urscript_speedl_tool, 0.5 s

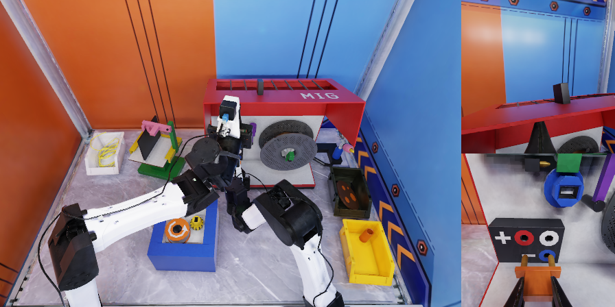R 17 777 599, -2 14 99, 100 -2 2, 27. L 20 427 511, 23 -27 94, 97 0 -24, 0. Camera 873, 0 76 65, 100 0 0

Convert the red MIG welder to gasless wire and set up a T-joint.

speedl(in_tool([0.002, 0.000, 0.001, 0.00, 0.00, 0.01]), a=5) # right
rq_move(212) # right
speedl(in_tool([0.000, 0.000, 0.000, 0.00, 0.00, 0.00]), a=5) # left
rq_move(255) # left
